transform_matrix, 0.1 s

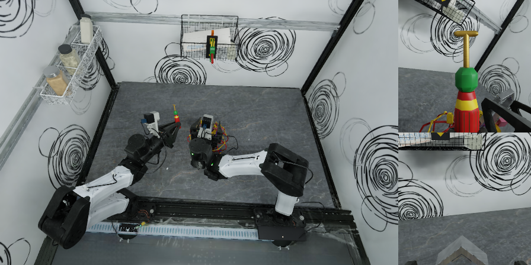R 306 -4 243, 98 -18 0, -18 -98 -1, 75. L 279 126 257, 79 -62 7, -56 -66 49, 17. Camera -197 24 930, 55 1 -84, 4 -100 1
right matrix: -0.001 -0.176 0.984 0.306 -0.011 -0.984 -0.176 -0.004 1.000 -0.011 -0.001 0.243; gripper: 0.075
left matrix: 0.257 -0.563 0.785 0.279 0.424 -0.664 -0.616 0.126 0.868 0.491 0.068 0.257; gripper: 0.017

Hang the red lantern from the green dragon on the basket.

right matrix: 0.002 -0.199 0.980 0.310 0.001 -0.980 -0.199 -0.002 1.000 0.001 -0.002 0.240; gripper: 0.076
left matrix: 0.263 -0.557 0.788 0.280 0.422 -0.668 -0.613 0.126 0.868 0.494 0.059 0.257; gripper: 0.000
